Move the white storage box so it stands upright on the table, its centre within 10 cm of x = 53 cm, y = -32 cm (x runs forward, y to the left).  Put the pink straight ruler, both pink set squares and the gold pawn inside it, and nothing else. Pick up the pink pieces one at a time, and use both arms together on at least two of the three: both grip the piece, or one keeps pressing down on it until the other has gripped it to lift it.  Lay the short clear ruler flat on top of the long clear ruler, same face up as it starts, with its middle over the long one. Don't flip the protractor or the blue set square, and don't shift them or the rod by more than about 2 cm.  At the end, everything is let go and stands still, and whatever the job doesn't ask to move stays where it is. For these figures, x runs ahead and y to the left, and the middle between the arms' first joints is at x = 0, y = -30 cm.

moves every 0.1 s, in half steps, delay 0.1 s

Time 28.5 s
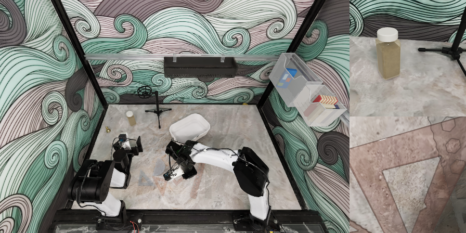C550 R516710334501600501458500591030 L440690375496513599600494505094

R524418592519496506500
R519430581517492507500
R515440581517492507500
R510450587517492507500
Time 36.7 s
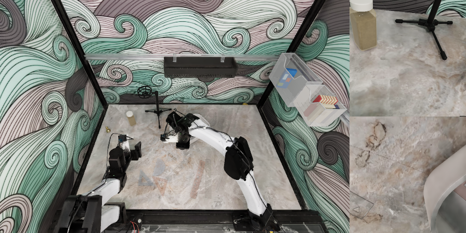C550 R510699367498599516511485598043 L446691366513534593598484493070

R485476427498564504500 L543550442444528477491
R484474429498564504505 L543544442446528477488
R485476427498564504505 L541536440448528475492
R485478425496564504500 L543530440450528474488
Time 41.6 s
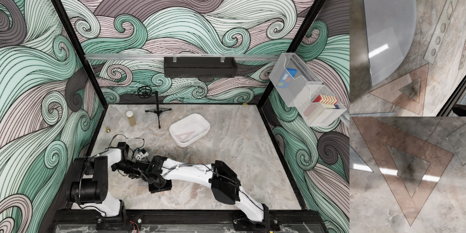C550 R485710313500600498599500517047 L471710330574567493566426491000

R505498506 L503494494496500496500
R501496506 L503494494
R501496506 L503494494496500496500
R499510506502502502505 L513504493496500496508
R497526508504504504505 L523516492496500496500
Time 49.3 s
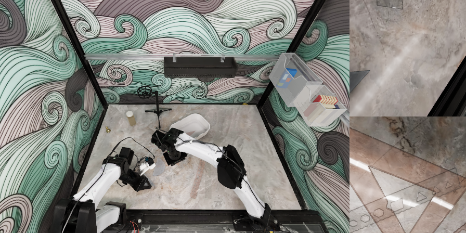C550 R504703347512599510589485543032 L471705313559580492561449439000

R528428572519476508500 L496496480517518507500
R529430578521476510500 L496498480517518507500
R529432580523474510500 L498498482517518507500
R532432590523472508500 L500496480521522508500
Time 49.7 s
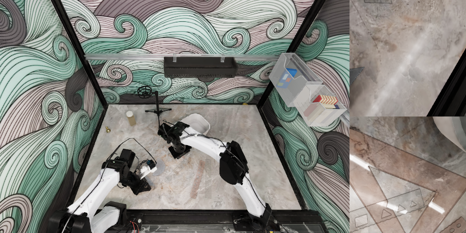C550 R511702357513598513584482551032 L471704311556583494556457429000

R527434574521478508500 L499496484519518506500
R529438576521478506500 L499498488519516506500
R527438580523474508500 L499500488519518506500
R530438592525472508500 L501498486521520508500
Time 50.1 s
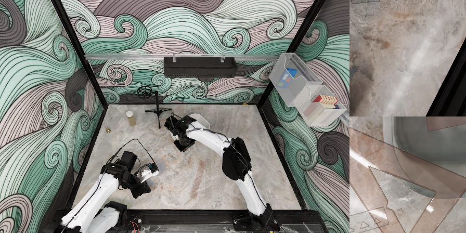C550 R517701367512598518579480558032 L472703309552585497550466420000

R521438576523476508500 L501498492519516506500
R525438580523478506500 L501498492519516506500
R526440584523474506500 L501500494519516506500
R529442596525472506500 L503498494523520508500
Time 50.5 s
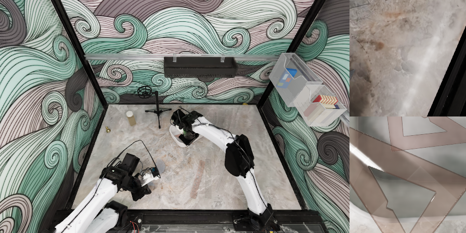C550 R523700377510597523573477565032 L472702307550587500543476413000

R521450578520476504500 L504498498519516506500
R525456582520478502500 L504496502521516506500
R524464584520476500500 L507496505523516506500
R528468592520472500500 L510494505527518506500
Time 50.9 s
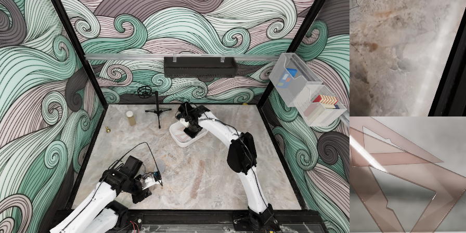C550 R528697388507595529566473570032 L473702305546589502535484408000

R523468576518478500500 L509492509524514502500
R527472582518478502500 L511492513524514502500
R524476584518474502500 L513492513526516504500
R524482590518472502500 L517492513531520505500
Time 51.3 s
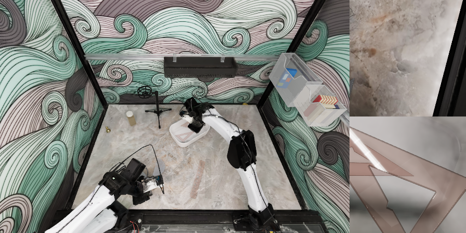C550 R534698399507594533558469575032 L474701305544590506526494404000

R514508571509478505500 L522488516535522505500
R504532548501484506500 L522488522537520505500
R490534527497488508500 L522486524532516503500
R485532517497492508500 L522486526532514501500
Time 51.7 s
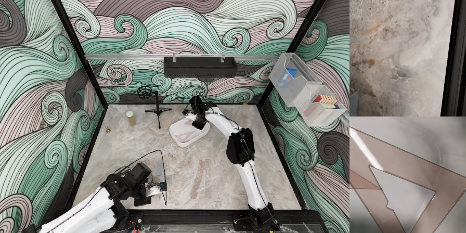C550 R539706407507594533552469579032 L477701304540591511511507401000

R481518516499494510500 L522484526528512500500
R484506520503496512500 L522482526528512498500
R484500520505496512500 L522482524524510496500
R484496520505496512500 L522482522522508496500
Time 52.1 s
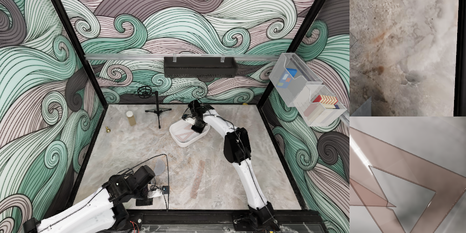C550 R539715407507596527551473582032 L478701306539590518503518402000

R485496517505496510500 L520484520518508496500
R487492515503496510500 L518484519516504495500
R489484515505496510500 L522482520518508494500
R491478515505498510500 L528478520522512494500
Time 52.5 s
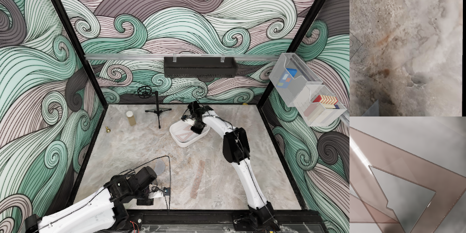C550 R538718407506596526551475582032 L479701306538590521499523403000

R491474515507498507500 L530478521524514496500
R491472515507498507500 L532478523526516496500
R493472515507498507500 L528476524524512494500
R493472515507498507500 L524476522519506492500
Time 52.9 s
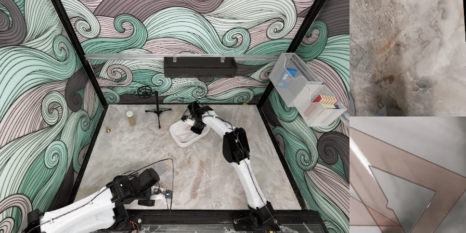C550 R538718407505596526551475583032 L481701307537590524490529405000

R491472515507498507500 L522476518513502491500
R491472515507498507500 L520478516511500491500
R493472515507498507500 L519478514509500489500
R493472515507498507500 L519478514509500489500
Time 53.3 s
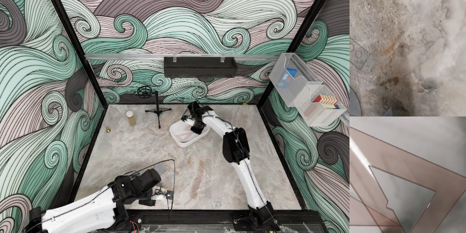C550 R538718407505596526551475583032 L482701308536590526488532406000

R491472515507498507500 L519476512509500489500
R493472515507498507500 L517478513509500489500
R493472515507498507500 L517478513507500489500
R493472515507498507500 L517478513507500489500
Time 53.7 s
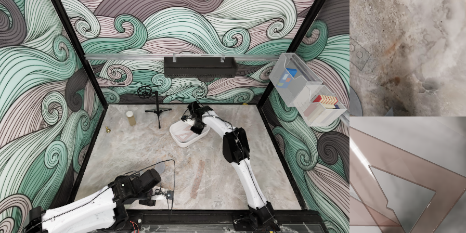C550 R538718407505596526551475583032 L482701308536589526488532406000

R493472515507498507500 L517478513507500489500
R491472515507498507500 L519478510507500489500
R493474515507498507500 L519478510507500489500
R495476514507498505500 L517478511507500489500
R497480510505500506500 L517478513507500489500
R497480510505500506500 L517478513507500489500
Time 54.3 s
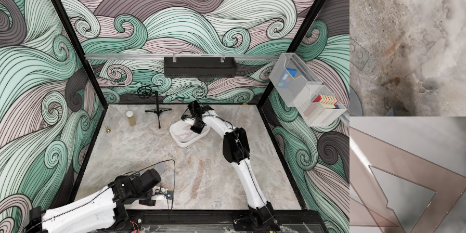C550 R537717408504596527550475583032 L482701308536589526488532406000

R497480508505500506500 L517478511507500489500
R497482508504500504500 L519478510507500489500
R497482508504500504500 L519478510507500489500
R497482508504500504500 L517478513507500489500
R497482508504500504500 L517478513507500489500
R497482508504500504500 L517478513507500489500
R497482508504500504500 L519478510507500489500
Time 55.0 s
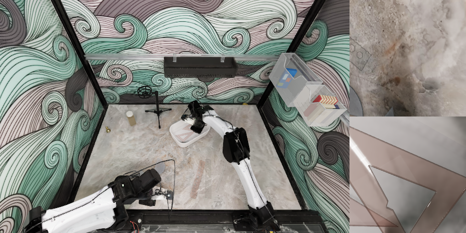C550 R537717408503596527551475583032 L482701308536589526487532406000

R497484506 L519478510507500489500
R498488504 L517478511507500489500
R498490502 L517478513507500489500
R498490502 L517478513507500489500
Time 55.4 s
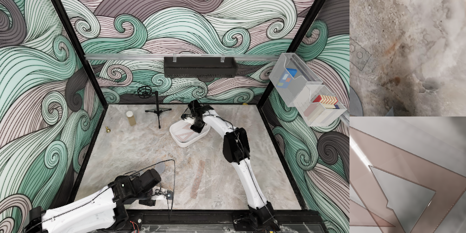C550 R537716408503596527551475582032 L482701308536589526487532406000

R498488504502500502514 L517478511507500489500
R498488502502500502512 L519478510507500489500
R500490502502500502507 L517478511507500489500
R500492500 L517478513507498489500
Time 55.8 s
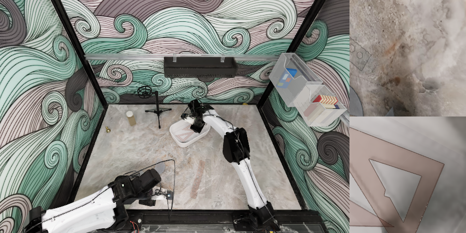C550 R536716409502596528551475582043 L482701308536589526487532406000

R500492500 L517478513507498489500
R500492500 L517478513507500489500
R505462491 L517478513507498489500
R507434485504500502500 L517478513507500489500
R510406477 L517478511507500489500
R508404481506500503500 L517478511507500489500
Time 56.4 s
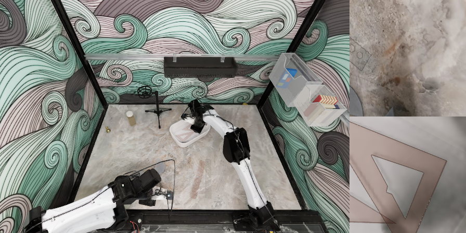C550 R537714408502596527551475583043 L482701308536589526487532406000

R510396473506500503500 L519478510507500489500
R511398465506500503500 L517478511507498489500
R512398457 L517478513507498489500
R511424461 L517478513507498489500
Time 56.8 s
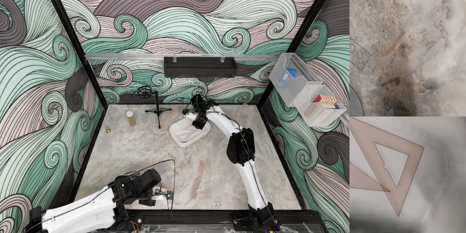C550 R538701406501595531551473582043 L482701308536589526487532406000

R505452447496516502500 L517478513507498489500
R502478432492532505500 L517478513507498489500
R500494412488546505500 L517478513507498489500
R493494402489552507500 L517478513507498489500
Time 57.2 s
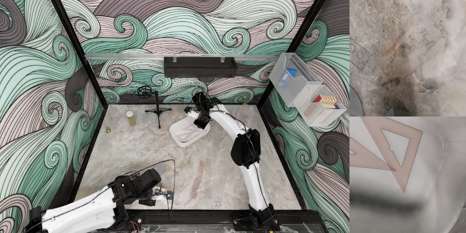C550 R539695399501596529558476578043 L482701308536589526487533406000

R489490405493556509500 L517478511505500490500
R496490406495558509500 L513482509505500491500
R500492410495560509500 L509486505503500494500
R498494412495562509500 L506492501
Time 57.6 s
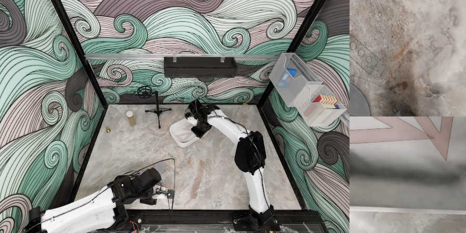C550 R537696384504598521575483564043 L483699309539588528488535407000

R496494414497562508500 L504494502
R496496410495562509500 L504494502
R496498408495562509500 L504494502
R496498408495562509500 L504494502
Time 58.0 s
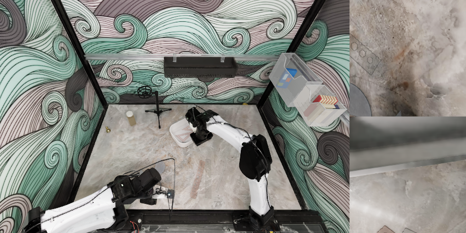C550 R536697370506599515590488541043 L484699309539587528488535407000

R496500406493562509500 L502494502
R494502406493562509500 L502494502
R496502406493562509500 L526500502
R495504404491562509500 L550506502
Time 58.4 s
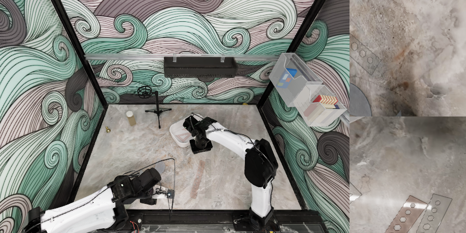C550 R534699357507599509598492515043 L484699309540587528488536407000

R496502414493556509500 L577512503
R497502424495552509500 L587516508502494496500
R498502432495546507500 L593510512503492492500
R500506438495544507505 L598504513505492488500
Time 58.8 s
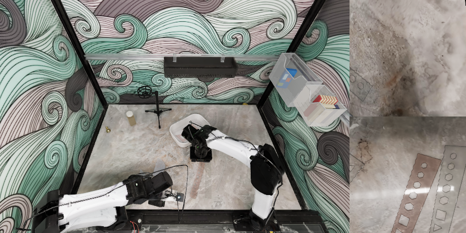C550 R533700344504600503600496491043 L493703308537590525483533407000

R501510440494542505505 L600504515505492488500
R501512446494540505500 L594506514503492488500
R502508458496530502500 L569502512503492490500
R503514470498522502500 L557500509503492490500
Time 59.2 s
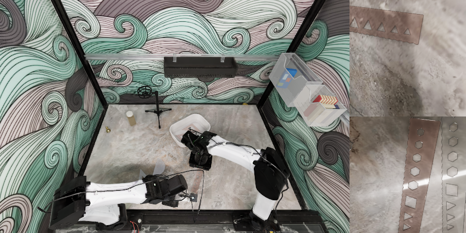C550 R531702336502600500596498473048 L507706309538589526485534407000

R506520475500516502500 L549502508501494492500
R508524477500512500500 L547506506502496496500
R506520479502510500500 L541506504
R505514484502506500500 L534504503
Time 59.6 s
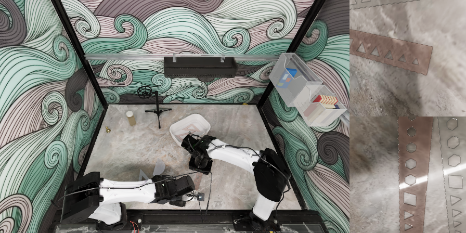C550 R531706334500600498594499466048 L514707309540588527487535407000

R505512484 L526502504
R507510485502504498500 L522504504
R509510483 L520506502
R511512483500504498500 L522506502
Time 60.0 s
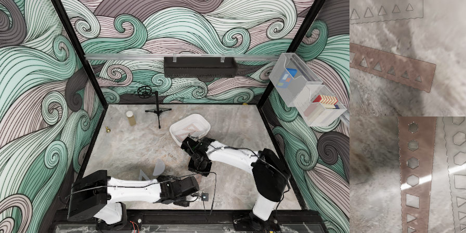C550 R530708333499600499593500464048 L518708310540587528487536407000

R513512483 L520506502
R513508485 L514504503
R511502489 L508502501
R511500489 L504502502
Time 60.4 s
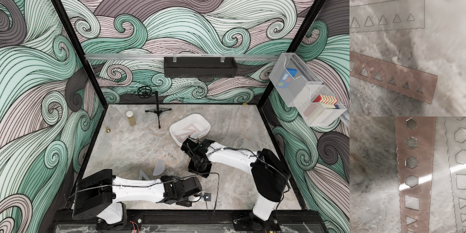C550 R530710332499600498593500463048 L521708310540587528487536407000

R511500489 L504502502
R513500489 L502502502
R513500487
R513500487 L502502502
R513500487 L502502502
R513500487 L502502502
R513500487 L502502500
R513500487
